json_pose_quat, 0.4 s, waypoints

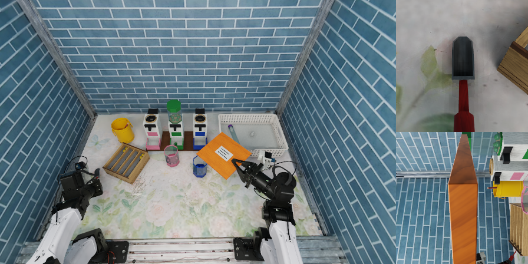R 249 -205 244, 71 71 1, 2 0 -100, 6. L 247 390 73, 66 24 -71, 33 -95 -2, 14. Camera -120 -62 867, 64 -1 -77, -1 -100 0
{"right": {"position": [0.249, -0.205, 0.244], "rotation": [0.655, -0.652, 0.264, -0.276], "gripper": 0.006}, "left": {"position": [0.247, 0.390, 0.073], "rotation": [0.070, -0.912, -0.149, -0.375], "gripper": 0.014}}

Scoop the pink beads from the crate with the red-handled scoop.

{"right": {"rotation": [0.656, -0.651, 0.264, -0.275], "gripper": 0.000}, "left": {"position": [0.246, 0.390, 0.063], "rotation": [0.067, -0.911, -0.151, -0.379], "gripper": 0.000}}
